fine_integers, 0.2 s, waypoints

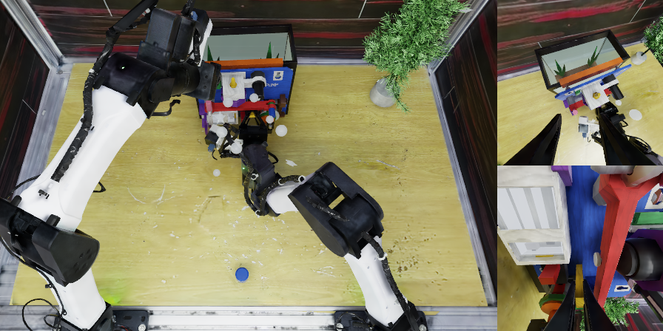R 489 -23 112, 100 2 0, 0 0 100, 10. L 466 77 286, 63 -29 -72, -35 -94 7, 50. Camera 4 -5 857, 42 -1 -91, 0 -100 1
48928,-2256,11239,11964,12232,12248,993,46625,7697,28600,27080,-4448,10622,4997

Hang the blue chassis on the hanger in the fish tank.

49045,-2236,11443,11966,12165,12315,0,46597,7705,28601,27090,-4464,10636,4991
